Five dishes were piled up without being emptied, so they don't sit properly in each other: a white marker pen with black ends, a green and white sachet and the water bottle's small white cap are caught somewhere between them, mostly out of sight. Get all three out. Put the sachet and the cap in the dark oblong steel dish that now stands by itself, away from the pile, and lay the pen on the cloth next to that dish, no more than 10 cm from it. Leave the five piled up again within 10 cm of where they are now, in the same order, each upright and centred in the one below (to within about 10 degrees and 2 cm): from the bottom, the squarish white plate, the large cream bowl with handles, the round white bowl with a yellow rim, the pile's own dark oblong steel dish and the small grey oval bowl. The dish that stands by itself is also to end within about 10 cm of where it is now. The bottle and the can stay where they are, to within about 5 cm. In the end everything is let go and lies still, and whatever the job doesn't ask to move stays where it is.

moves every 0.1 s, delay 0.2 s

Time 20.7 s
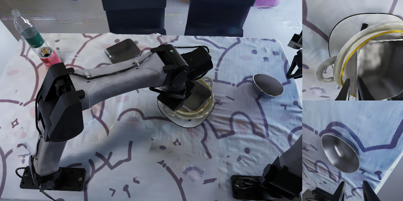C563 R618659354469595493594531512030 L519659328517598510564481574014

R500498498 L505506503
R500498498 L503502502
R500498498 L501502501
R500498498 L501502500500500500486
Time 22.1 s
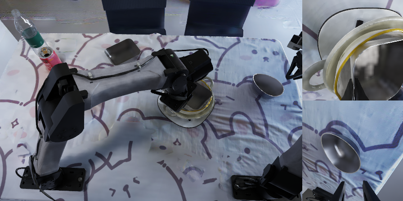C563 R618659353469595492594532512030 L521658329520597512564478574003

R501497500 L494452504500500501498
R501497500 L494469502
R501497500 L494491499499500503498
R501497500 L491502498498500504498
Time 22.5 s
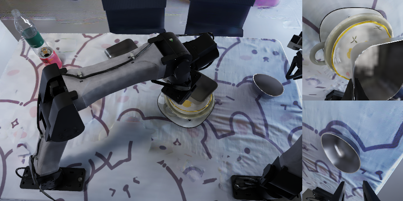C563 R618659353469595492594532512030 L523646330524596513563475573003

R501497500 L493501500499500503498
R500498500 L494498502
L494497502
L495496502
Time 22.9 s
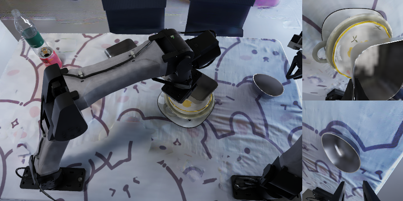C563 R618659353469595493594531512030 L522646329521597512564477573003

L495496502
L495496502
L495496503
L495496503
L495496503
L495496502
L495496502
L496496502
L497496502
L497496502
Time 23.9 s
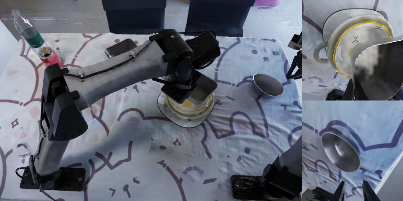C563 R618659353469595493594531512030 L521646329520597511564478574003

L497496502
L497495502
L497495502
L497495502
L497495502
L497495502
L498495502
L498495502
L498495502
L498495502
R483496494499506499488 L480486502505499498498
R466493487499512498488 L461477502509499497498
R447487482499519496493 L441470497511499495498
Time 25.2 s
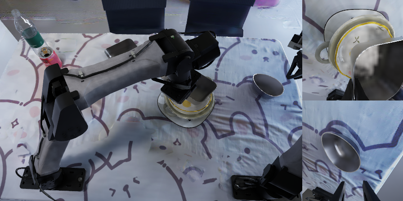C563 R617659352469595492594531510025 L521647328519598511564479574003

R438483486501524495500 L435456498515499490498
R435483489502528494500 L435461498517499488498
R435487489501532495500 L436477496516500490498
R435489489500534496500 L440501496515500492498
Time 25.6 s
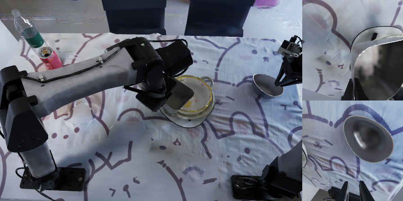C563 R600654342472596493596528496019 L500645322517598512565480574003

R435490489499535497500 L444517498514500493498
R435489489499536497500 L450527500515500493498
R435489488499536497500 L456529503515500492498
R435489487498537496500 L471529508515500492498
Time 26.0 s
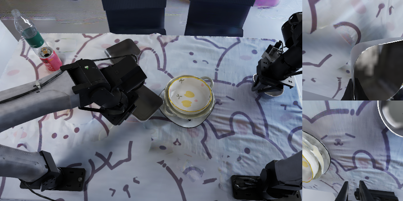C563 R574648333476597499592522469019 L474653314519597517564474573003

R436489486498538496500 L483529512514500492498
R443494489498536496500 L498530516512501494498
R450499492499534496500 L505533517511500495498
R469508502500527497500 L510522519511500494498
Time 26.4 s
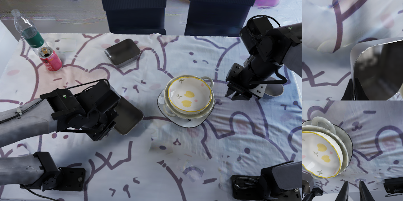C563 R551643324480598502582518446019 L462668310519596520564472572003

R483516510502520498500 L511514519510499494498
R494519515502513499500 L511504519510499494498
R496520514502508498500 L509504517509499495498
R496514514503504499500 L507500511506500496498
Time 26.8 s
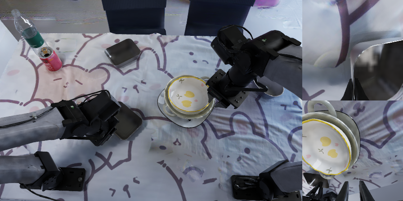C563 R543646321483598504570515430019 L463677311522595522564469571003

R496511513503503499500 L506497505503500497498
R497509512 L504496503
R497507511 L503496503
R497507510 L502496504
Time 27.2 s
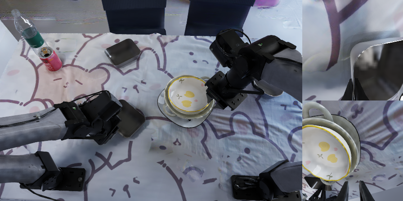C563 R543648322483598506567516428019 L465677312524594524563466570003

R498507509 L502496504
R498507509 L502496504
R498507509 L502496504
R498507509 L503496504
R498507509 L503496503
R498507508 L503496503
R498506505 L502496504
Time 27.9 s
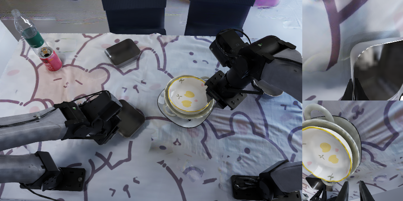C563 R543648322483598507567516428019 L465677312524594524563466570003

R499503503 L502496504
R499501501 L503496504
L503496503
L503496503
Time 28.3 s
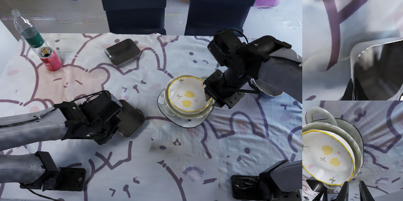C563 R542649324484598507567517428019 L465677312524594524563466570003

L503496503
L502496504
L502496504
L502496504
L503496503
L503496503
L503496503
L503496504
L502496504
L502496503
L503496503
R499504501 L503496503502500499528
R499508501 L502496503502500499528
R498512501 L502496504502500499518
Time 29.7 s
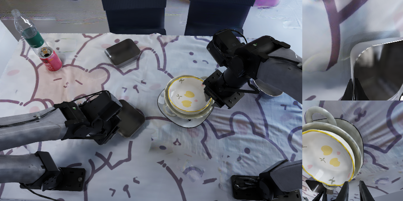C563 R542649324484598507567516428019 L465677312524594524563466570011

R499514500 L502496504
R498515500 L502496504
R498514501499499500500 L503496503
R499510501 L500486501
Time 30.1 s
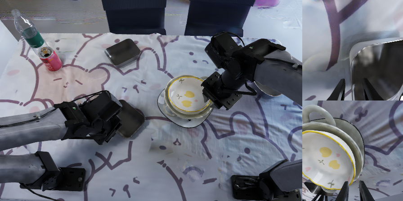C563 R542653324484598507567516428019 L465677312524594524563466570030

R499506501 L498477499
R500503500 L495466497
R500502499 L494459495
R501502498 L493455494
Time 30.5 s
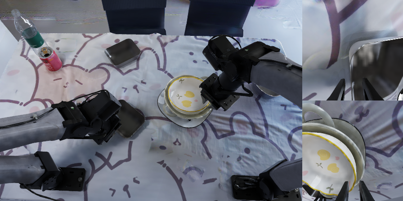C563 R541655325484598507567516428019 L465673312525593525562464570030

R501502498 L492454494
R501502498 L493468494
R501502498 L493482494
R501502498 L492495494499500503500
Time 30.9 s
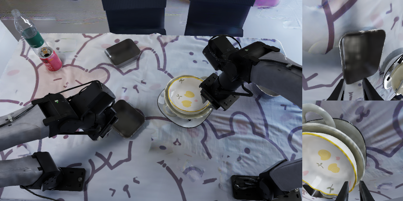C563 R541655325484598507567516428019 L465659312528592527561461569030

R501502498 L494496496
R501502498 L497495498
L498494499
L499494500
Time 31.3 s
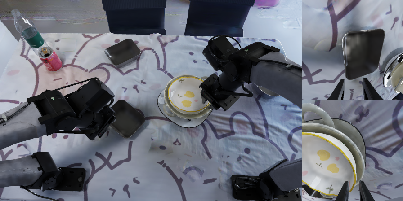C563 R541655325484599506567515428019 L463660311525594525562465570030

L499494500
L499494500
L499494500
L499494500
L499494500
L499494500
L500495500
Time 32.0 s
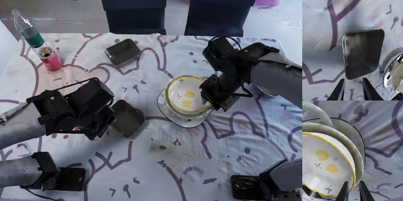C563 R541656325484599506568515428019 L463659310525593525562464570030

L500497501
L500497502
L500497503
L500497503
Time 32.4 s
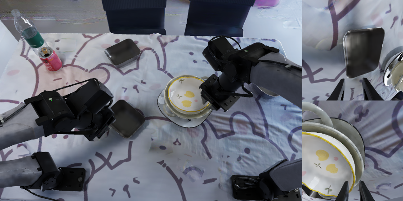C563 R541656325484599506568515428019 L463659310525593525563464569030

L500497503
L500497503
L500497503
L500497503
L500497502
L500498502
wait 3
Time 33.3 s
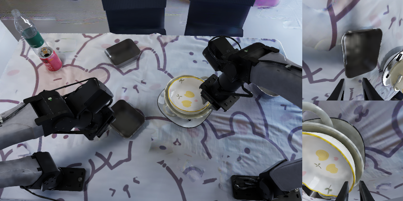C563 R541656325484599506568515428019 L463658310526593526563463569030

R499507500
R498514501
R497517502
R496516504
R496512504
R497509503500501500500
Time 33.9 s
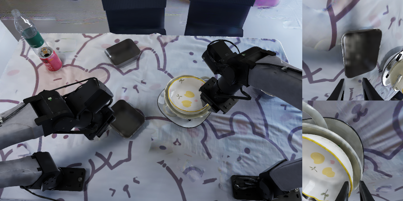C563 R541660324485599506568515428019 L463658310526593526562463569030

R498506502
R498505501
R498504500499501499482
R499503499499501499482
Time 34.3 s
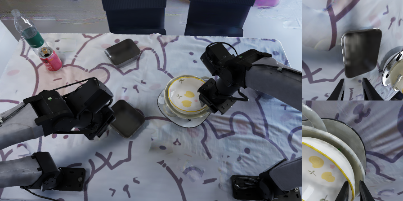C563 R541662325484599506568515428019 L463658310526593526562463569030

R499503499499501499495
R499502499
R499502498
R498503498
R497483501501500502496
R496464503504500504496
R498445506505500504496
R500428510507500505496
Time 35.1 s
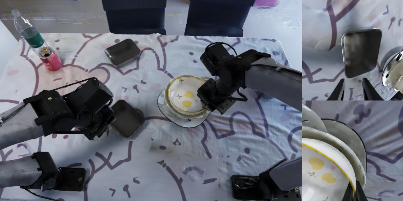C563 R541661325485599505568514428005 L463658310526593526562463569030

R509431524508500506496
R520443532505499506496
R535462539503499504496
R539476544503498502496
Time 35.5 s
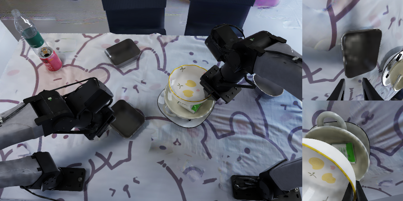C563 R543645331482598511566521428005 L463658310526593526562463569030

R538490551505496502496
R535495557509495503496
R533502559511494504496
R533507559512494504496
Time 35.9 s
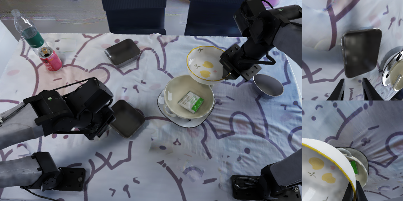C563 R556643344483598511564519426005 L463658310526593526562463569030

R531513561513495503496
R530516563514495503496
R522524553512495503496
R516531544511496503496
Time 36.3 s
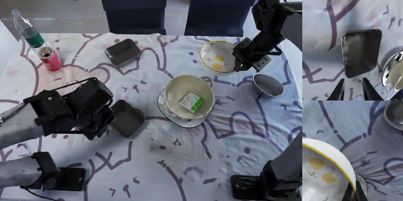C563 R571653359483598511565520427005 L463658310526593526562463569030

R506531532510496503496
R499533523509497504496
R497526518508498504496
R497518518508499504496
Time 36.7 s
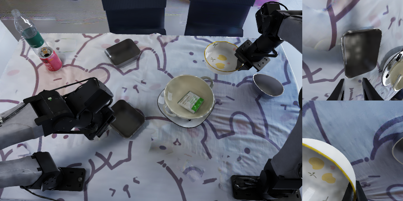C563 R576664365482597514567522429005 L463658310526593526562463569030

R497509520509499503496
R498506519508499503496
R500509511504500501496
R501513503500501498496
